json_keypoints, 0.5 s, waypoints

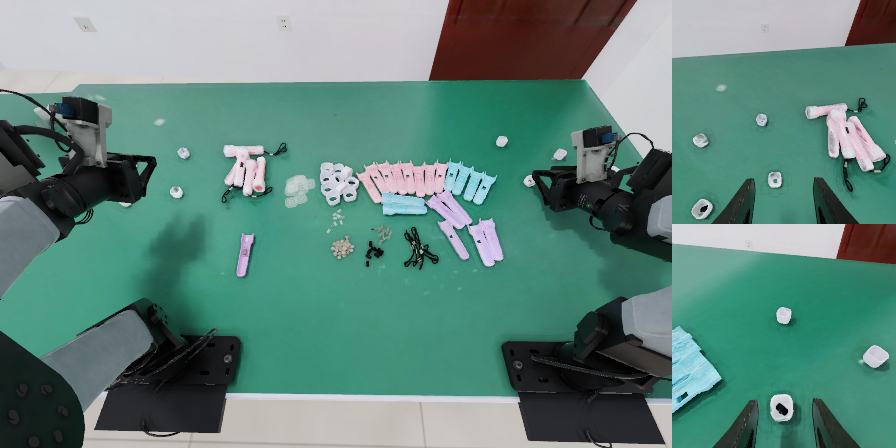R 354 -369 50, 88 22 -42, 25 -97 1, 40. L 292 398 146, 88 -11 -45, -12 -99 0, 43. Camera -68 43 522, 53 3 -85, 2 -100 -2
{"right": {"points": [248.1, -395.1, 100.4, 346.4, -339.9, 49.4, 361.2, -398.0, 50.2]}, "left": {"points": [186.3, 410.7, 200.6, 288.6, 366.6, 146.2, 296.2, 428.9, 146.1]}}

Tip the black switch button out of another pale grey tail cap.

{"right": {"points": [256.2, -396.9, 55.9, 356.0, -334.7, 17.1, 373.6, -393.4, 16.5]}, "left": {"points": [186.3, 410.5, 200.8, 288.6, 366.1, 146.4, 296.2, 429.0, 146.2]}}
